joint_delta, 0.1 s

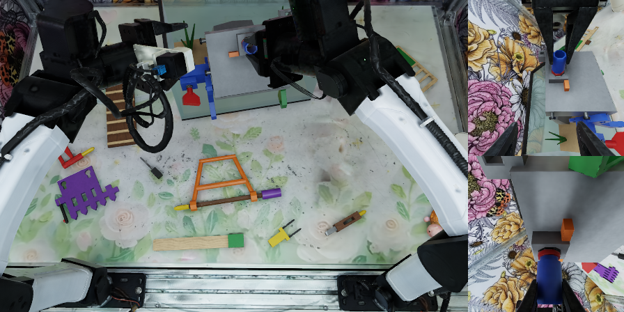R joints 32 99 103 -43 -12 105, 396 -16 305, 54 58 -61, -68 -12 -72, 23. L joints -14 82 78 -21 39 69, 381 99 329, 52 -78 -34, -66 -12 -74, 61. Camera -1 3 844, 34 2 -94, 1 -100 -2

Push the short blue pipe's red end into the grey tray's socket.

R499504500501500502477 L500500500500500500501
